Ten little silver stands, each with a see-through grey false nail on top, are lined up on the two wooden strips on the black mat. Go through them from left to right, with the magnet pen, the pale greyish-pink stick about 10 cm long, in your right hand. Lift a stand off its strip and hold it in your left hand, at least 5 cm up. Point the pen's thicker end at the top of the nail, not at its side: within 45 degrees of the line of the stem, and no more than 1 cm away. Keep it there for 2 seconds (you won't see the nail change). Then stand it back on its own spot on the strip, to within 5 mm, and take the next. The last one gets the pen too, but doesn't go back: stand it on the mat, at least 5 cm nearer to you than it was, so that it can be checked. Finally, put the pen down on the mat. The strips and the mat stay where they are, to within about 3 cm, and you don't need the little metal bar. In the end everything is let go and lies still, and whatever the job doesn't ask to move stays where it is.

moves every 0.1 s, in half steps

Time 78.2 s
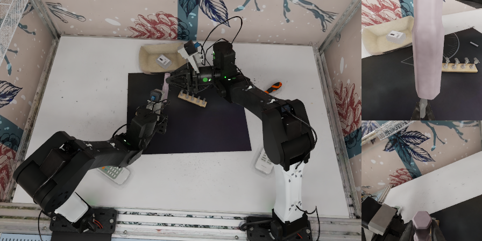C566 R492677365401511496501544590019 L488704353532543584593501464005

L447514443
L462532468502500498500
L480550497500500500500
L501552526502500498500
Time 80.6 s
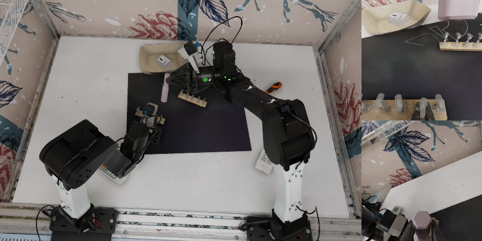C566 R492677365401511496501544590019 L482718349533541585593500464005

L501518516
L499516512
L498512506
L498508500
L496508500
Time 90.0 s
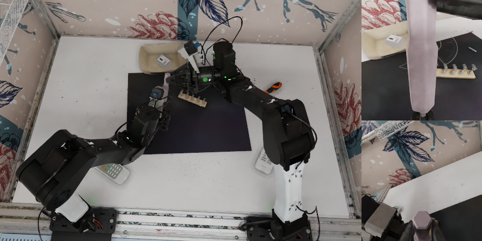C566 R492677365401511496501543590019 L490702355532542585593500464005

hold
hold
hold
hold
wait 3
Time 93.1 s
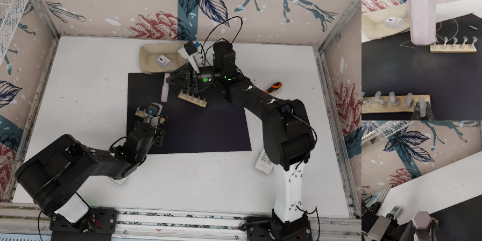C566 R492677365401511496501544590019 L485713345532546583593503463005

L513538529504496492500
L515514527509496490500
L519498525513498487500
L513500515509498490500
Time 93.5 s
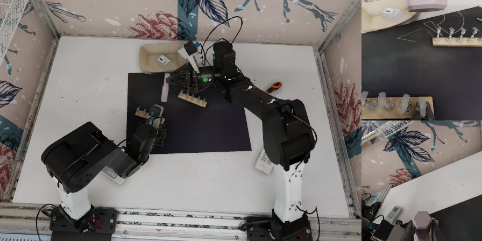C566 R492677365401511496501544590019 L486719348532544584593502464005

L508504508504498494500
L504504504
L502504502
L502504502
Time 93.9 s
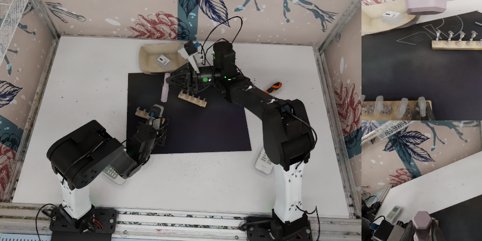C566 R492677365401511496501544590019 L487719348532542585593501464005

L502504502
L502504502
L500504502
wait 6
L498504498
R518478507500504500490 L500500498500500500514
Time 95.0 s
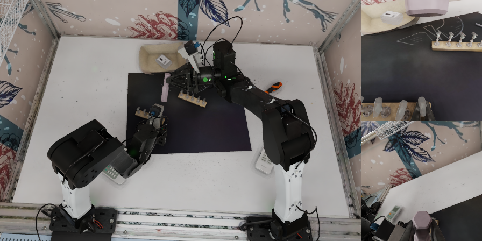C566 R492677365401511496501544590019 L487719349532542585593500464007

R533456512500508500490 L500498500500500500513
R561466523496514498490 L500492500502500500508
R583470530496518498490 L502486502502500498500
R604478541498522498490 L500480494504502496500
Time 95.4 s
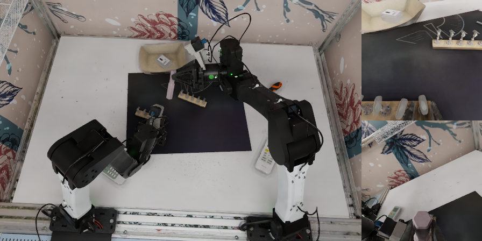C566 R497675367401512499505546589019 L487719349532542585593501465018

R610488544496524498490 L497472486504502494500
R608490540498524498490 L495466478506504492500
R604486534500522498490 L493460472507506490500
R605482530502522498490 L484460457502502500500
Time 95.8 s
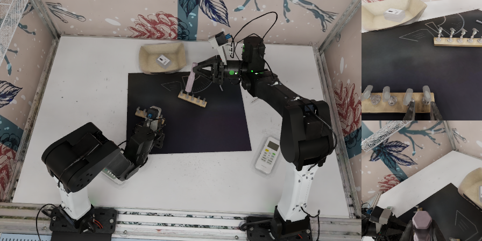C566 R516676376402514514519551584019 L484718346532543585594500465018

R607480528504522496490 L479462443496500508500
R599484521504520496490 L490444457496498506500
R591490515504518496490 L499436482498498504500
R563512511504512498490 L494460498494498504500
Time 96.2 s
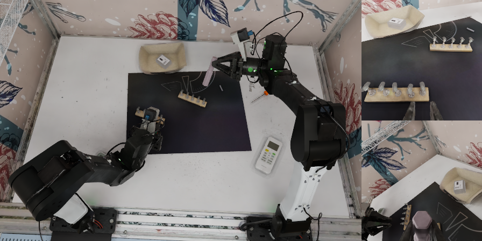C566 R531676380404516525530551581019 L484708341532543585593501464018

R542532510504506498490 L494476502494498504500
R522526505506502498490 L494492498494500502500
R512518505506500498490 L496494496
R500508504508498500490 L502492502
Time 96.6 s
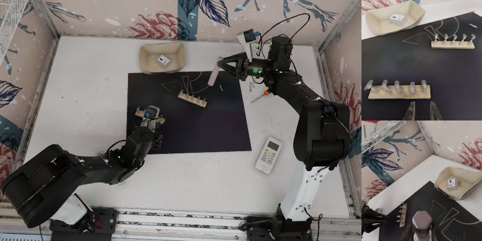C566 R535677381405516528532550580019 L483709340530547583594502465018

R492498506510496501490 L506492504
R492498506510496501490 L508490506504502494500
R492500506508496500490 L508488506504502494500
R496500506508498500490 L508486506504502494500
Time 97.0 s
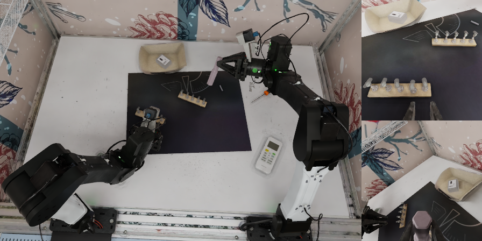C566 R534677381405516527531549581019 L483710340529548583594503465018

R498500508508498500490 L508482506504502492500
R500502508506498500490 L508480506504502492500
R500502506506498500490 L508482506504502492500
R500502506 L510482505506502494500
R500502506 L510480505506502494500
R500502506 L510482505506502494500
R500502506 L510480507506502494500
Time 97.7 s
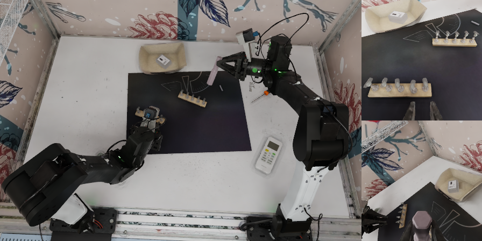C566 R534677381405515527531549582019 L483710340529548583594502465018

R500502506 L510480507506502494500
R500502506 L510482505506502494500
L510480505506502494500
L510480505506502494500
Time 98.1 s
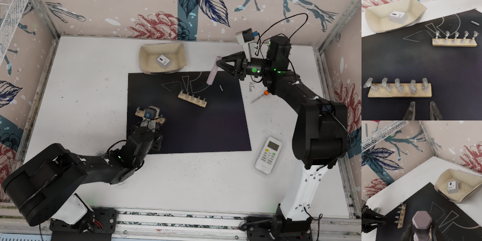C566 R534677382405515527531547583019 L483710340529548583594502465018

L508480506506502494500
L508482504506502494500
L510482505506502494500
L510482505506502494500
L510482505506502494500
L510482505506502494500
L511466511504504494500
L511452515502504494500
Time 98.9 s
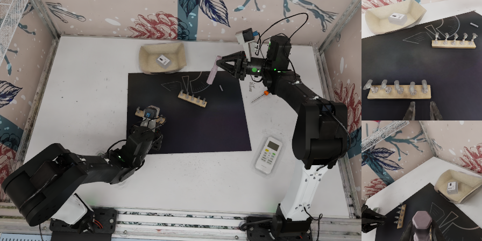C566 R534677382405515527531547583019 L483709341530547583594502465018

L528460532496506500500
L540474546490508505500
L557496559485508509500
L561520563483510513500
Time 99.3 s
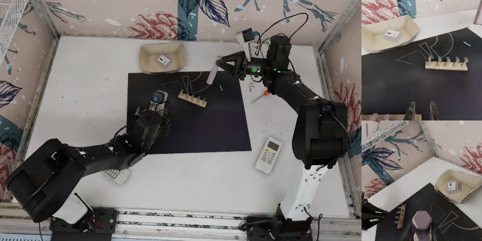C566 R534677382405515527531547583019 L492701351532546583593499464018

L559536567487510509500
L552534573494508504500
L541544566498506502500
L533546560500506500500
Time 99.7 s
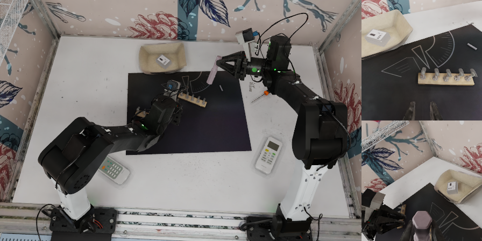C566 R534677382405515527531547583019 L500709363532551580593500462018

L525544549502506500500
L522536543504506498500
L520522537504506496500
L520512533504506496500
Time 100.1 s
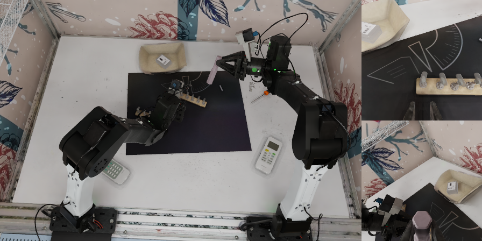C566 R534677382405515527531547583019 L502718369532552579592500462018

L517502527504506498500
L513498521504504498500
L507496512
L504496506
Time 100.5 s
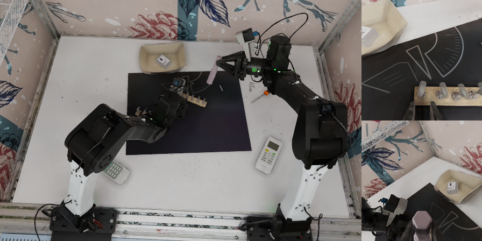C566 R534677382405515527531547583019 L504718371533552579592500462018

L502496504
L502496504
L502496504
L502496504
L502498504
L502498504
L502498504
L502496504
L502496504
L502498504
L502498504
L502496504
L502496504
L502496504
L503496510
L503496514504504500500
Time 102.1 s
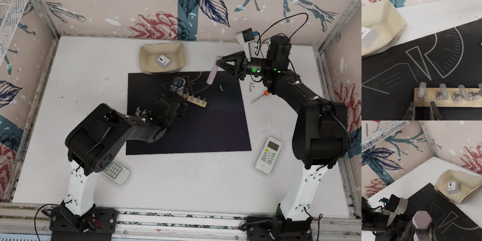C566 R534677382405515527531547583019 L504718372534551579592500461018

L507500520
L507504522
L509502520
L509500517
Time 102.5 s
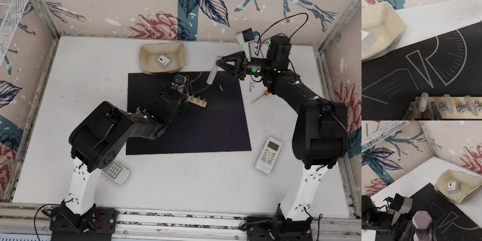C566 R534677382405515527531547583019 L505719375534550580592500461018

L506498508
L502502502
hold
hold
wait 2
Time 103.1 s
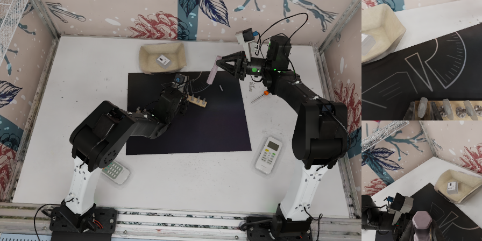C566 R534677382405515527531547583019 L506719376534550580592500460018

L500502500500502502488
L500502500500502502488
L500502500500500500495
hold
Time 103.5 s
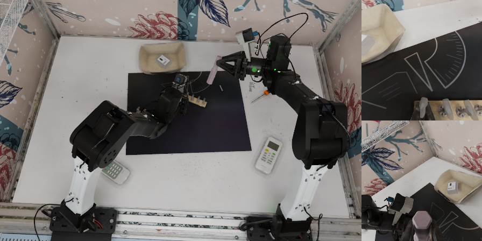C566 R534677382405515527531547583019 L506719376535550579591501460005

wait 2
L498500500498500500507
hold
L500472500500500498500
L500444500502500498500
L517412479504500500500
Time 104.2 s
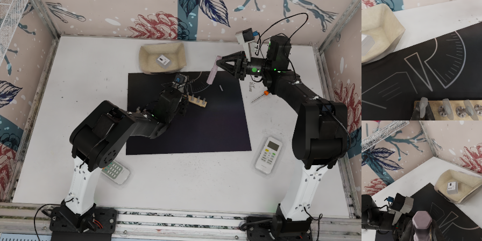C566 R534677382405515527531547583019 L506718376535550579591501459005

L536382462504498502500
L581404454510498499500
L621448452514498497500
L598500457506494502500
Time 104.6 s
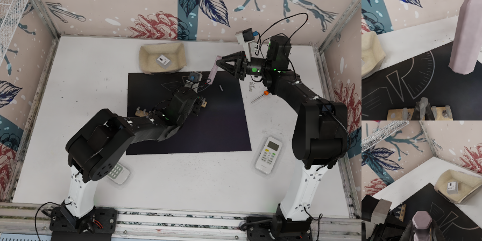C566 R534677382405515527531547583019 L521705369539544581590502456005

L558534467497490510500
L518516499498488502500
L503482528504488492500
L504468532507490488500
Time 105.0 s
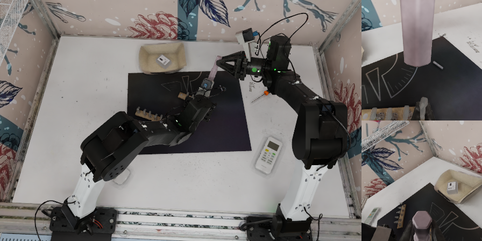C566 R534677382405515527531547583019 L527708367538545581590503457005

L505472526507492490500
L503482516504494492500
L502488508502496494500
L496494506502494496500
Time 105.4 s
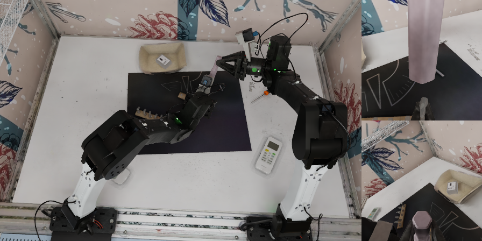C566 R534677382405515527531547583019 L528707369538543582591501458005

L494496504500494498500
L494496504500494498500
L494496504
L494496504
L494496504
L494498504
L494498504
L494498504
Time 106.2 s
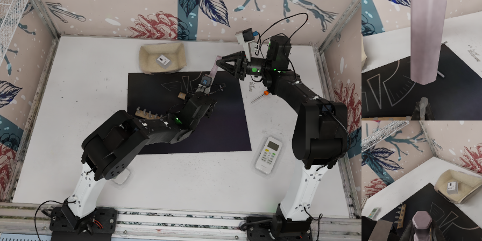C566 R534677382405515527530547583019 L528707369537542582591501458005

L496498504
L496498502
L496498502
L496498502
L496498502
L496498502
L496498502
hold
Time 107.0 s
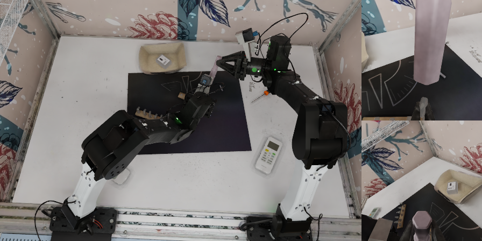C566 R534677382405515527530547583019 L527707370536542583592501460005

hold
hold
hold
L506486508
L511472517
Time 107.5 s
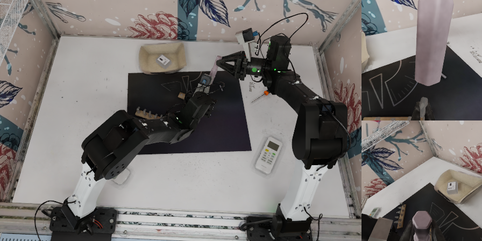C566 R534677382405515527530547583019 L527706370536542583592500460005

L513464521500500502500
L513468521
L506488508496500506500
L502502500496502506500
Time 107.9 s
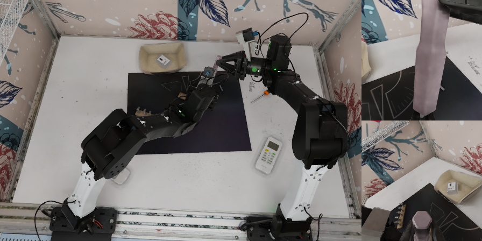C566 R534677382405515527531546583019 L529701373536541584592500461005

L500506498
L502508498
L502506498
L502506498
L502506498
L502506498
L502508498
L502506498
L502506498
L502506498
L502506498
L502504498
L502504498
L502504498
L502504498
L502504498
L502504498
L502504498
L502502498
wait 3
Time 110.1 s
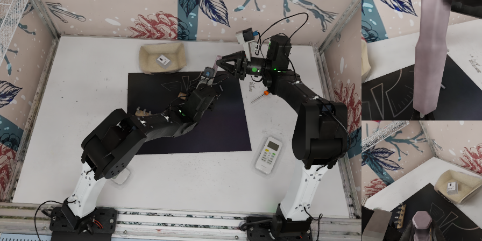C566 R534677382405515527531546583019 L529701373535542583592501461005

hold
hold
hold
hold
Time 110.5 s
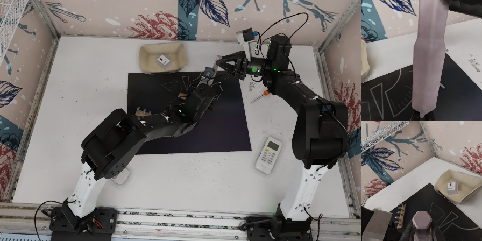C566 R534677382405515527531547583019 L529702373536543583592501460005

hold
hold
hold
hold
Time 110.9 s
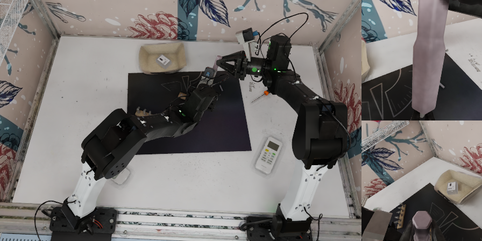C566 R534677382405515527531547583019 L529702373536543583592501460005

hold
hold
hold
hold
